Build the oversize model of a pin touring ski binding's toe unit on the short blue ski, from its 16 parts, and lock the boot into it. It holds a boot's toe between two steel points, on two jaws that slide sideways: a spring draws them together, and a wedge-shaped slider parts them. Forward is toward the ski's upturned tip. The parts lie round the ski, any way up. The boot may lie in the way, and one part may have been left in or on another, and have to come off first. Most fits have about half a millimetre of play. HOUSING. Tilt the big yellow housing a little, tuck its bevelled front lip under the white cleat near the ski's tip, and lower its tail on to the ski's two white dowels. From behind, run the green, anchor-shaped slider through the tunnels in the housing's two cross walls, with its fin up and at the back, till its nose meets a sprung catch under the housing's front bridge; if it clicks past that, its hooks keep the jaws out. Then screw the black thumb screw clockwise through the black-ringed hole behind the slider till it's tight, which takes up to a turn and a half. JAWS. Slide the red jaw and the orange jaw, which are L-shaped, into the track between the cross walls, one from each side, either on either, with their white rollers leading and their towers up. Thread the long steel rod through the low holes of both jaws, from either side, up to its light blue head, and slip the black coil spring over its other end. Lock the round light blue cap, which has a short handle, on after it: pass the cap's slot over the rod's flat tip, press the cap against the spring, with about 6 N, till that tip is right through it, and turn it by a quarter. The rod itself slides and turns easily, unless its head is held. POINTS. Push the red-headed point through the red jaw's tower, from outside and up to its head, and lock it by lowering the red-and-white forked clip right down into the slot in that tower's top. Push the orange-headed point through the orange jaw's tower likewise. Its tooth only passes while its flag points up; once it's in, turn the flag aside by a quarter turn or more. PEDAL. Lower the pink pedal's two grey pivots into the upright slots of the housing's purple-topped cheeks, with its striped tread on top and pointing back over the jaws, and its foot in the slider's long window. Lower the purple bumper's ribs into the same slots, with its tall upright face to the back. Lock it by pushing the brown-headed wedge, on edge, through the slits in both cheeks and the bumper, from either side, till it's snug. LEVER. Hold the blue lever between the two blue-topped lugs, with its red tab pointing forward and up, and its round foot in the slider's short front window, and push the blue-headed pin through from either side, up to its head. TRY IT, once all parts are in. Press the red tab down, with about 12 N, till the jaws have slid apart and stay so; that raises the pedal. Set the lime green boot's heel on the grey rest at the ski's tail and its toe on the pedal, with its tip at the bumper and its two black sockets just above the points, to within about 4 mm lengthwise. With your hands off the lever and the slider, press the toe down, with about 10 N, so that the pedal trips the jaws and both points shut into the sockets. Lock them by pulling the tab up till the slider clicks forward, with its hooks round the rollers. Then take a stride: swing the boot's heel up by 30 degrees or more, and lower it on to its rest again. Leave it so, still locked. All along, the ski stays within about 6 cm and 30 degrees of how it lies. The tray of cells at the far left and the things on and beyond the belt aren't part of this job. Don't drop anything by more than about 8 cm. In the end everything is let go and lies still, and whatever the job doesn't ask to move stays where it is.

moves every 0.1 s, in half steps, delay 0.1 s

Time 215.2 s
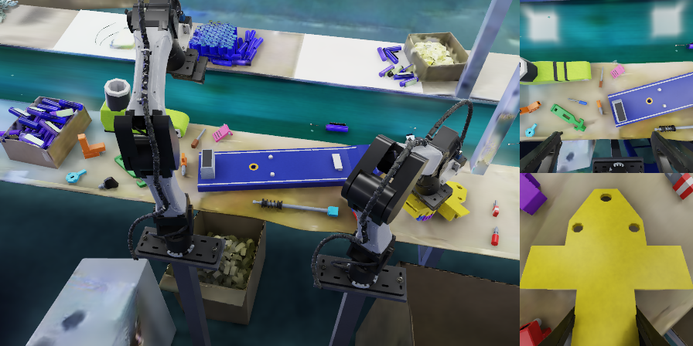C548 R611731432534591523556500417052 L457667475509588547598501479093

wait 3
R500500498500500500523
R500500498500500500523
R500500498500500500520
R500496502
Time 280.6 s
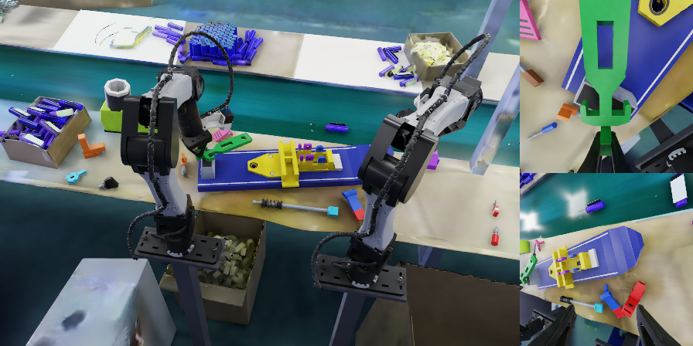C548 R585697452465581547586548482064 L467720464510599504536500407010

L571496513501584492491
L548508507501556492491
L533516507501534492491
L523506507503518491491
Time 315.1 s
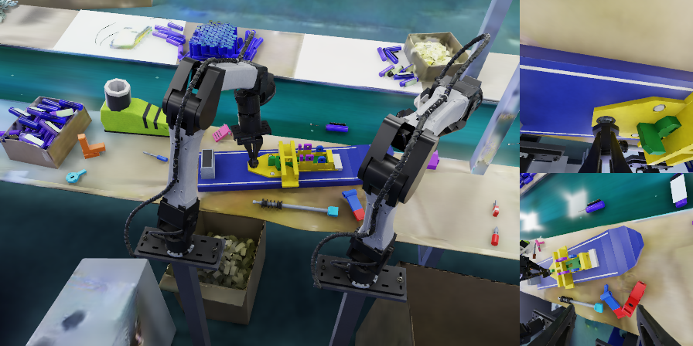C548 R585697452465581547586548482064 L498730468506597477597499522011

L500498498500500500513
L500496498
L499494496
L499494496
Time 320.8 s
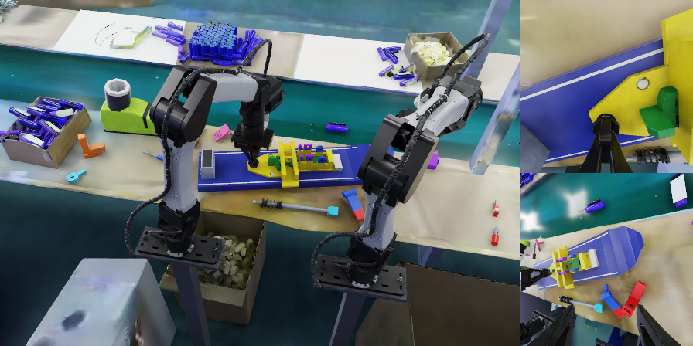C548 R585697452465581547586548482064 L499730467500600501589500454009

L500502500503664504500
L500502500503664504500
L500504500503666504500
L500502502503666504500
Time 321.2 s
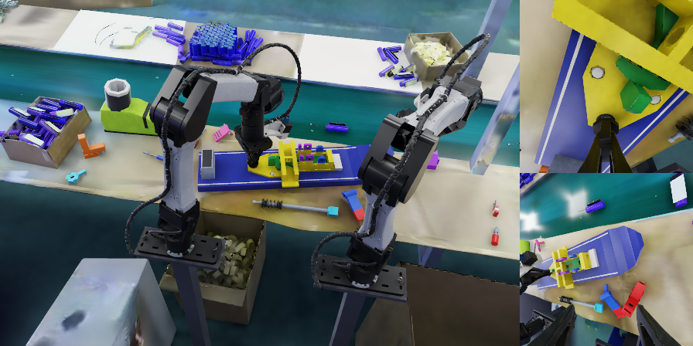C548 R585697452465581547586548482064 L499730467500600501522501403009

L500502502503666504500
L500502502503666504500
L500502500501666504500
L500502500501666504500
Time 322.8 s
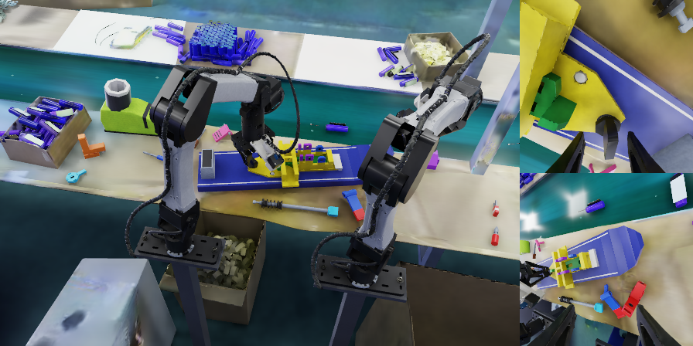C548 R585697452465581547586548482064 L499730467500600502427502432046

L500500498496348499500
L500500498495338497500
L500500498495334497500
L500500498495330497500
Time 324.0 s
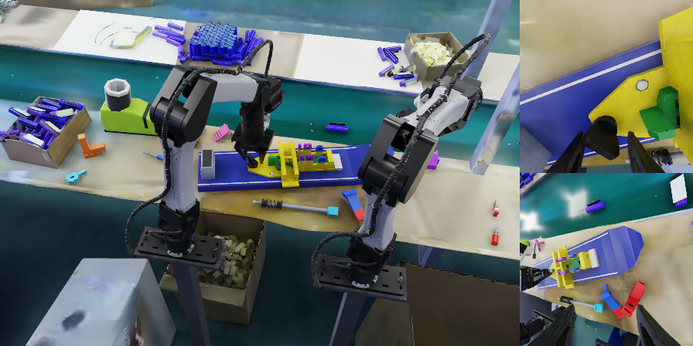C548 R585697452465581547586548482064 L499730467501600502600499498046

L500500498495330497500
L500500498496374499500
L500500498498420500500
L500500498498456500500
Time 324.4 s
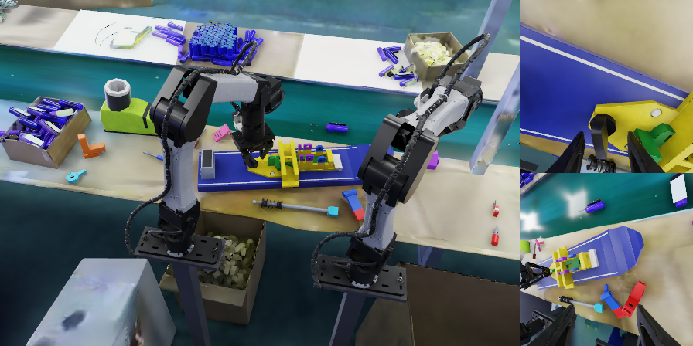C548 R585697452465581547586548482064 L499730467501600501587498549046

L500500498498474500500
L498500498498482502500
L500500498498488502500
L500500498498492502500
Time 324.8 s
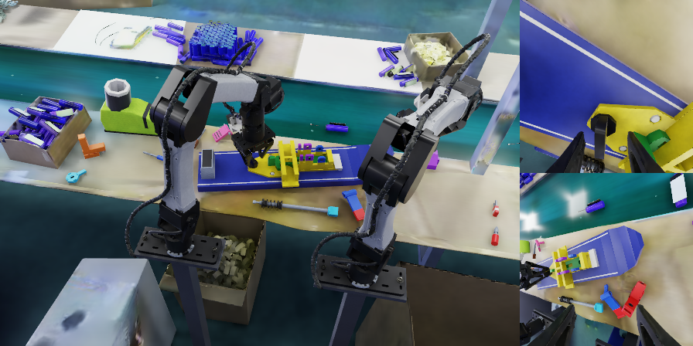C548 R585697452465581547586548482064 L499730467501600501582498558046

hold
hold
hold
hold
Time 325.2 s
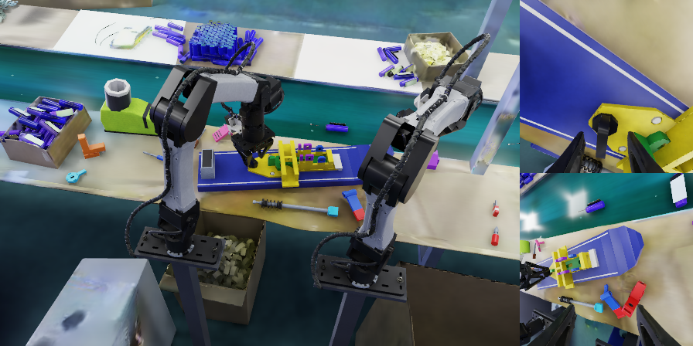C548 R585697452465581547586548482064 L498730467501600501580499560046

hold
hold
hold
L498504500
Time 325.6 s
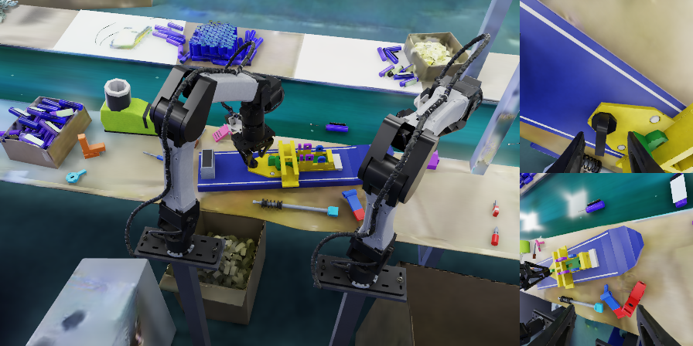C548 R585697452465581547586548482064 L499730467501600500580499560046

L496506501
L494508501
L494508501
L496508501
L496508501
L496508501
L496508501
L498506500
L498506500
L498506498
L498506498
L498504498
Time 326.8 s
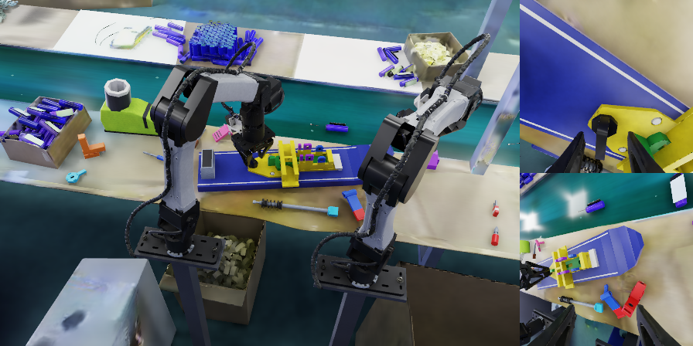C548 R585697452465581547586548482064 L498731467500600500581500559046

hold
hold
L500500500498500502464
L500500500498500502464
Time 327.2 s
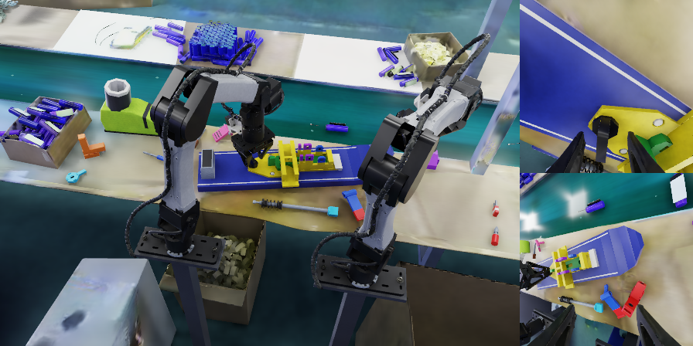C548 R585697452465581547586548482064 L498731467500600501581499559029

L500498500498500500481
L500496500
L500494500
L502494500
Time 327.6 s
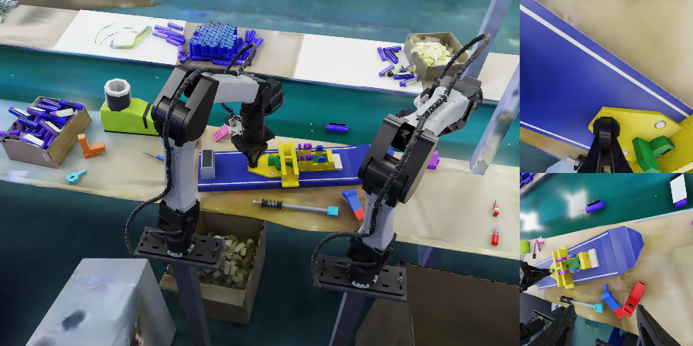C548 R585697452465581547586548482064 L498731467500600500581500559010

L500494500
L500494500
hold
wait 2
L500500498500544500500
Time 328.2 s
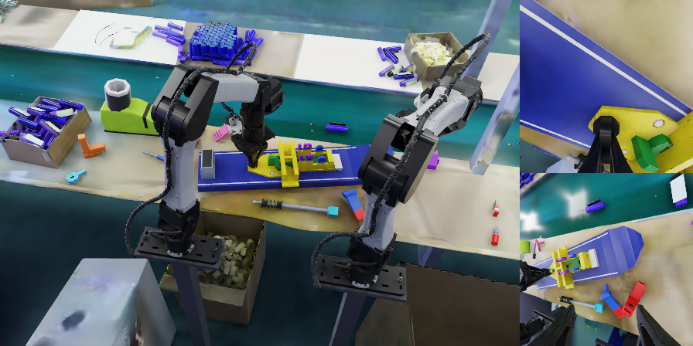C548 R585697452465581547586548482064 L498731467500600500581500559009

L500500500500590500500
L500500500500626502500
L500500498500646502500
L500502500502658502500
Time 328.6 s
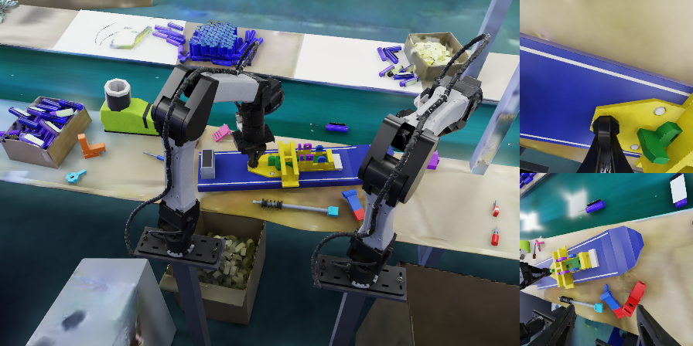C548 R585697452465581547586548482064 L498731467500600499599500517010

L500502502502664502500
L500502502502664502500
L501502504502664502500
L503502504504664499500
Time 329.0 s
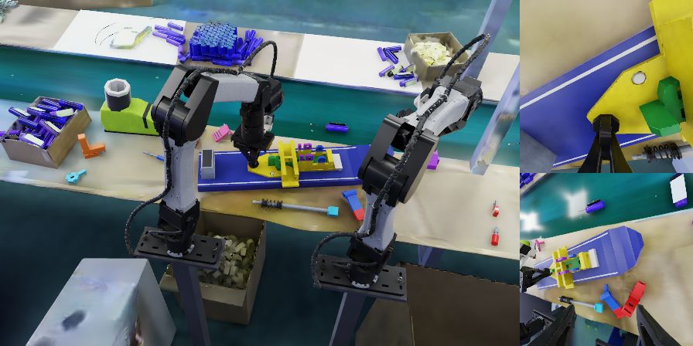C548 R585697452465581547586548482064 L498731466499600499582500442009

L503504506504664499500
L505504505504664499500
L505504505502664498500
L507504503502666498500
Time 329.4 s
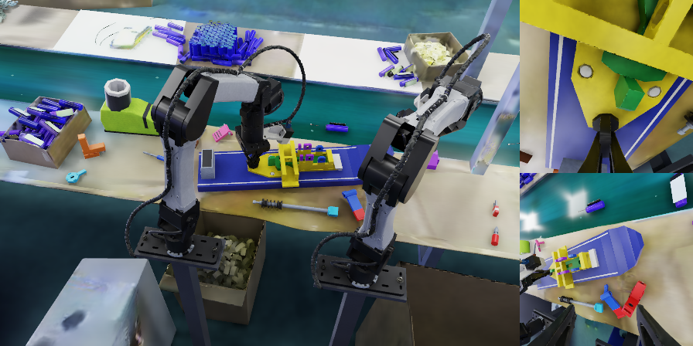C548 R585697452465581547586548482064 L498731467498600500517500402009

L506506501500666498500
L508506501500666498500
L506506499500666498500
L506506497498620498500
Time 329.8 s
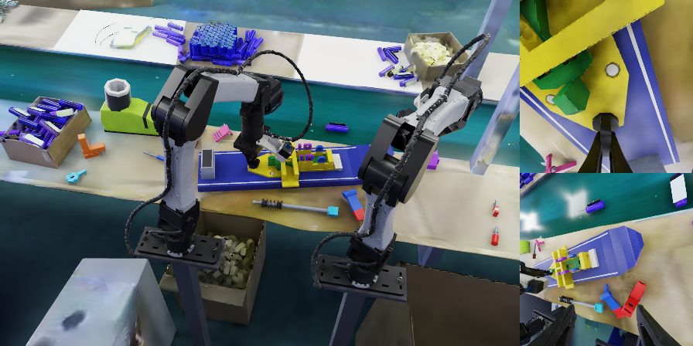C548 R585697452465581547586548482064 L498731467498600501442500418009

L505506495498574498500
L505506493498538498500
L505506493498520498500
L503506493498510498500
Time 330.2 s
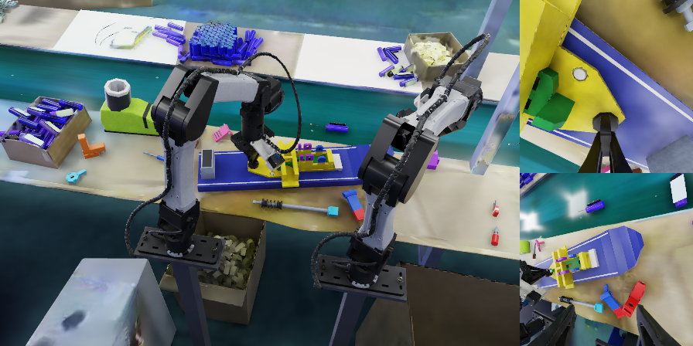C548 R585697452465581547586548482064 L498731468499600502420500440009

L503506493498506498500
L503506493
L503506493
L503506493
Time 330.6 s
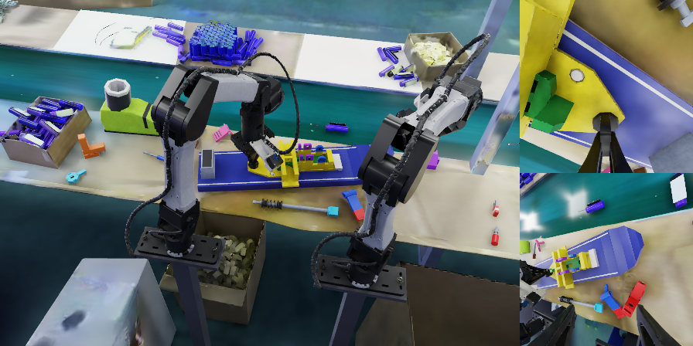C548 R585697452465581547586548482064 L498731468499600502419500441009

L503506493
L501504494
L499502496
hold
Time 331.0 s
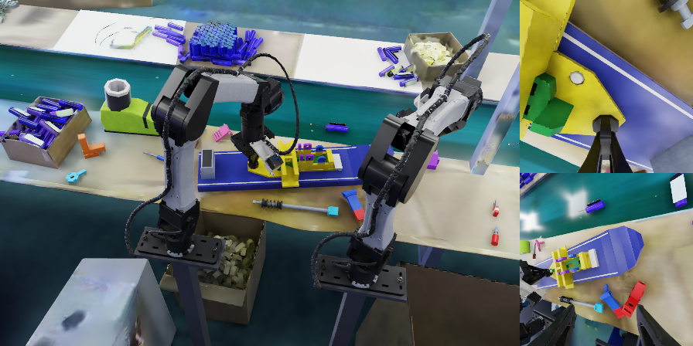C548 R585697452465581547586548482064 L498732467500600501419500441009

hold
L500500498498500500537
L500500500500500500537
L502498502500500500520
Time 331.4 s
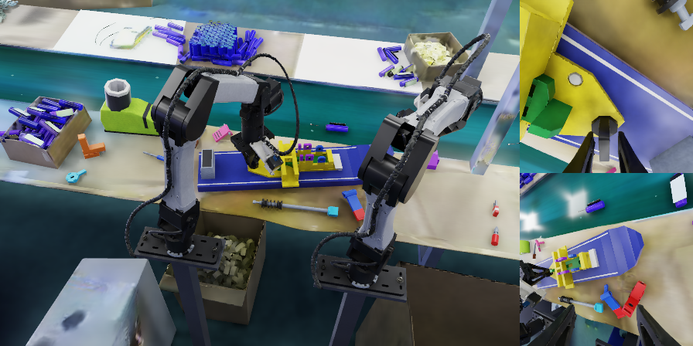C548 R585697452465581547586548482064 L498732467499600501419500441046

L503498504
L503498504500456500500
L503498504502410498500
L503498506502372498500
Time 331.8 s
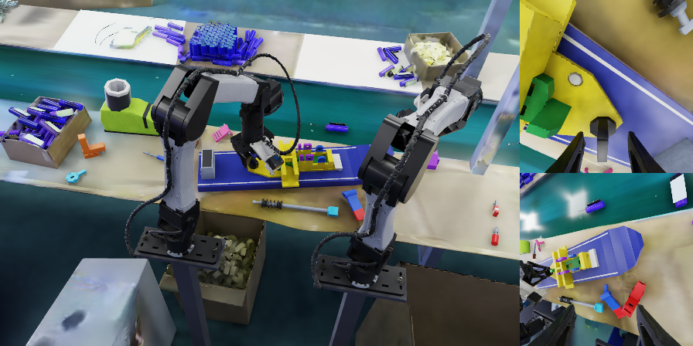C548 R585697452465581547586548482064 L498732467499600500428499430046

L503498506502354498500
L503498506502344498500
L503498506502340498500
L503498508502336498500
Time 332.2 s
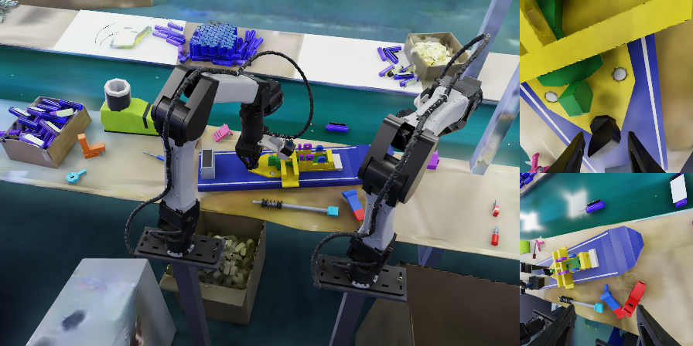C548 R585697452465581547586548482064 L498732467499600500491500400046

L503498508502336498500
L505498507502336498500
L505498507504336497500
L505498509504334499500
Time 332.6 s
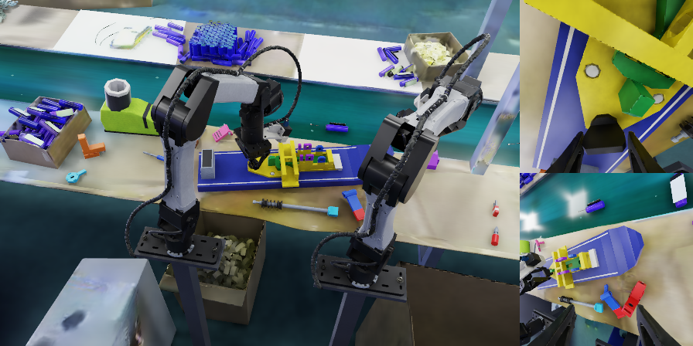C548 R585697452465581547586548482064 L498732466499600499571500429046

L504498512504334499500
L502498512504334499500
L502498512504334499500
L502498512504334499500
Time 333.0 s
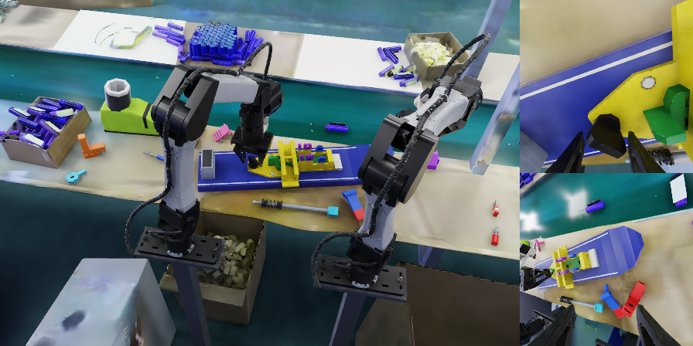C548 R585697452465581547586548482064 L498732466500600498600500490046

L502498512504334501500
L502498514504380501500
L500498514506424501500
L500498514506460501500
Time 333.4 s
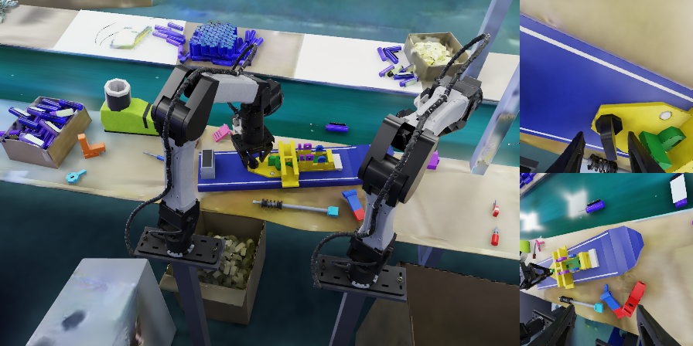C548 R585697452465581547586548482064 L498732466501600498585501553046

L500498514506480501500
L500498514506488501500
L500498514507494503500
L500498514507496503500
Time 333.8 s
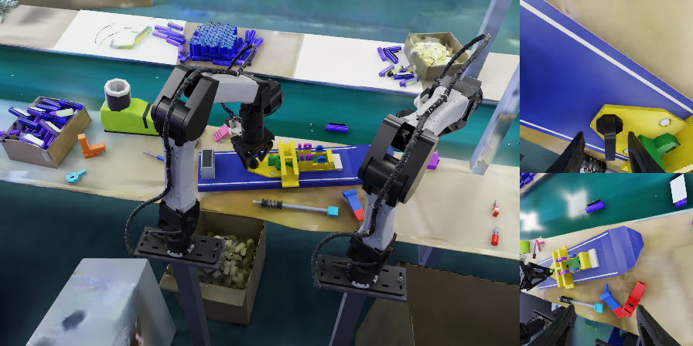C548 R585697452465581547586548482064 L498732466501600498581501558046

L500498514506500501500
L500498512
L500498510
L501498506
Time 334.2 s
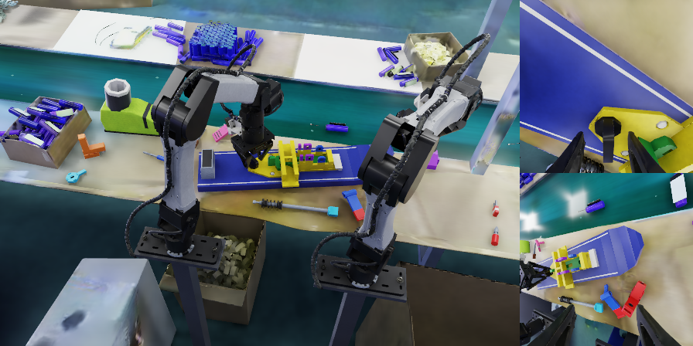C548 R585697452465581547586548482064 L498732467500600500581500559046

L501496504
L500498502
hold
hold
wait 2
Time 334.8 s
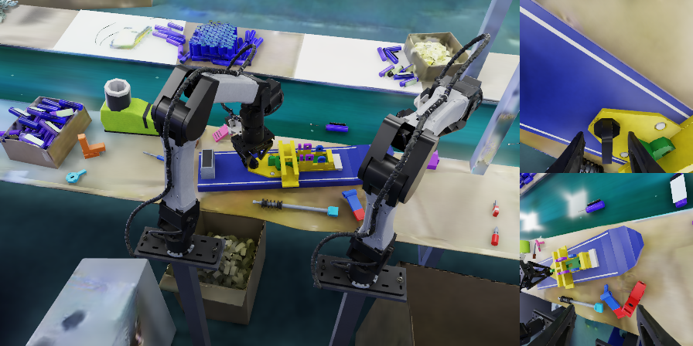C548 R585697452465581547586548482064 L498732467500600500581500558046

hold
L502500500505500503500
L502500500509498507500
L500500500509496507500
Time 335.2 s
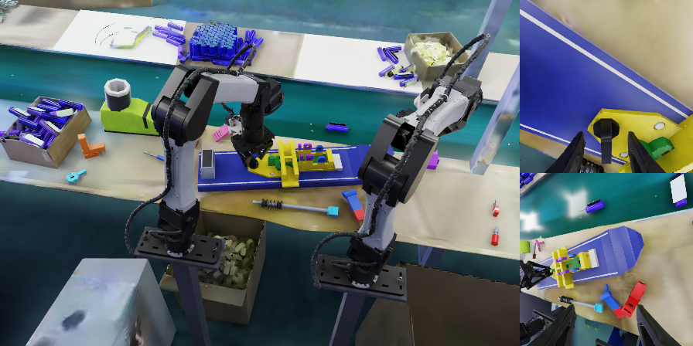C548 R585697452465581547586548482064 L498732468499600502582500558046

L500500498505496505500
L495502497502494502500
L495502497
L495502497
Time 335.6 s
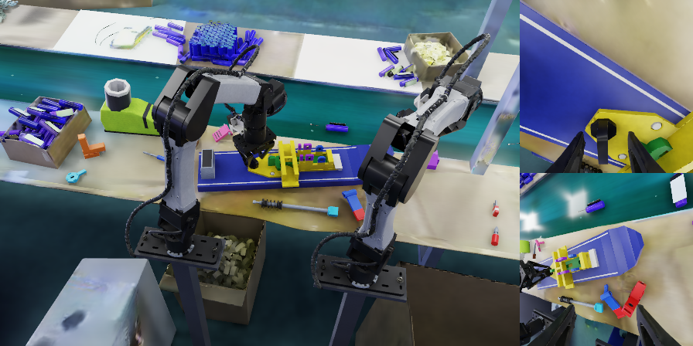C548 R585697452465581547586548482064 L499732468498600504582500558046

L495502495
L495502495
L495500495
L497498496
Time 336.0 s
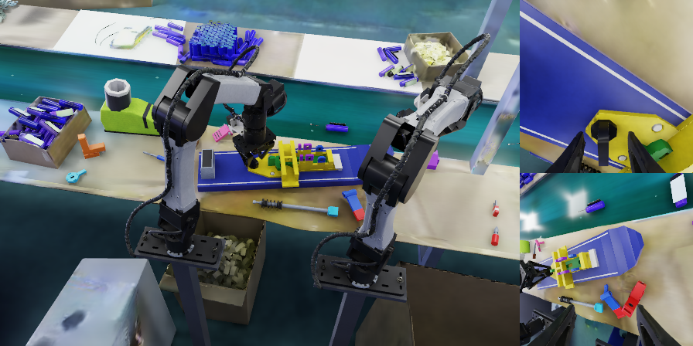C548 R585697452465581547586548482064 L498732468497600504581500559046

L498496498
L500496498
hold
hold
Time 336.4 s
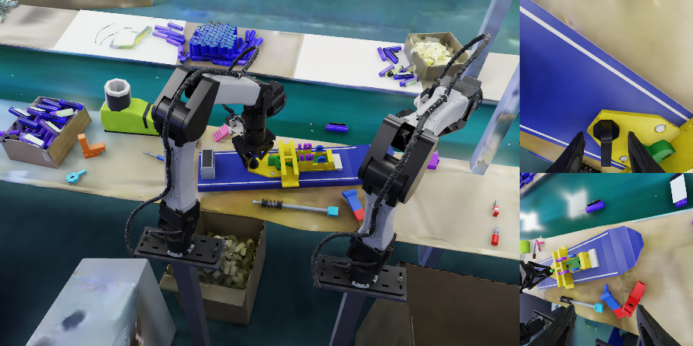C548 R585697452465581547586548482064 L498732467497600504580500560046

hold
L500500500500502500460
L500500500500502500460
L500500500500502500475
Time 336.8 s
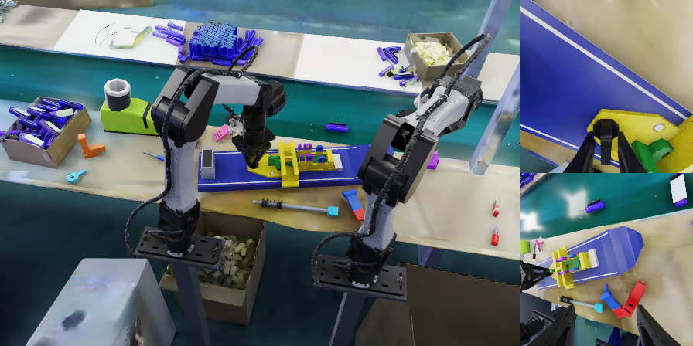C548 R585697452465581547586548482064 L498732467497600504580500560009

L500500500500502502492
L500500500500502502492
L500500500500502502492
hold
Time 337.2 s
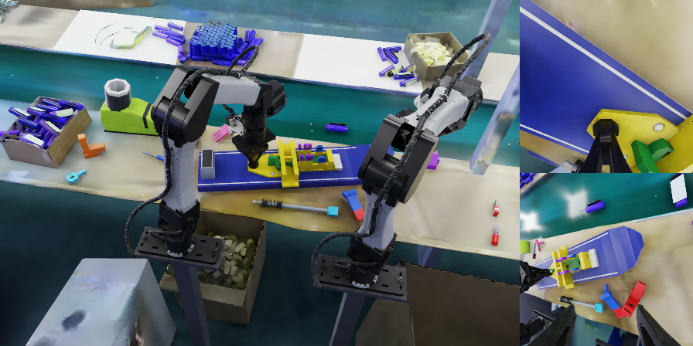C548 R585697452465581547586548482064 L498732467497600505580500559009

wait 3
L498500500495500497492
L498504500491500493492
L498508500491500493492
L502510498491500493492
L502514498493546497492
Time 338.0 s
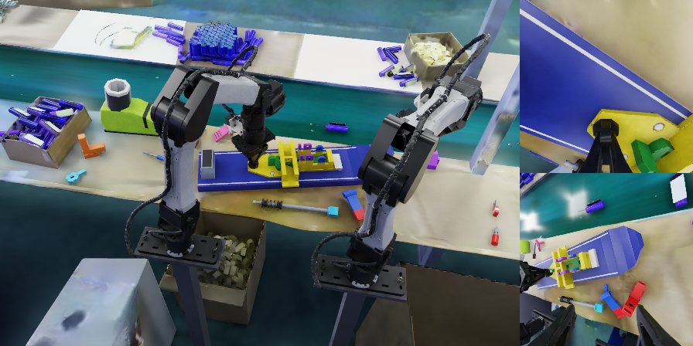C548 R585697452465581547586548482064 L498732467499600503581499559009

L502516498494590499492
L502520498494626501492
L500522498494646503492
L500500500500500500492
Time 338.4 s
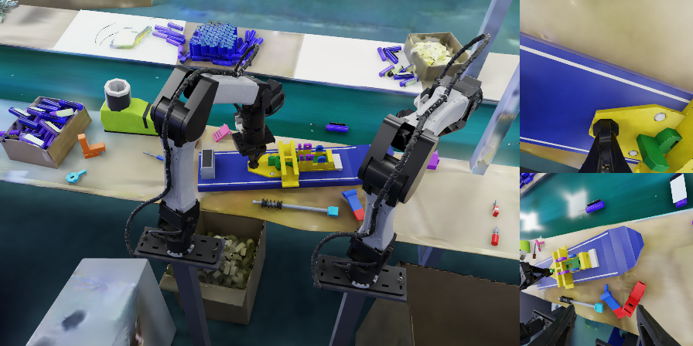C548 R585697452465581547586548482064 L498732468500600503596499529010

L500500500500500500491
L498500502500494500491
L498500502500508502492
L498500502500508502492
